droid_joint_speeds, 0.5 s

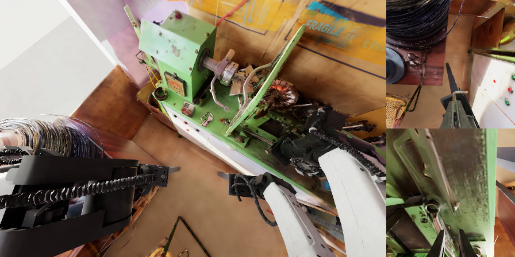R joints -24 60 32 -55 -2 110, 150 -288 153, 12 -1 -99, -72 68 -9, 17. L joints 95 62 57 -76 12 26, 20 415 266, 20 17 -96, 92 -38 13, 4. Camera 57 -2 666, 28 8 -96, 10 -99 -5

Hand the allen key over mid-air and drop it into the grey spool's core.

[0.00, 0.00, 0.00, 0.00, 0.00, 0.00, 0.83, 0.37, 0.32, 0.24, 0.02, -0.10, 0.08, 1.00]
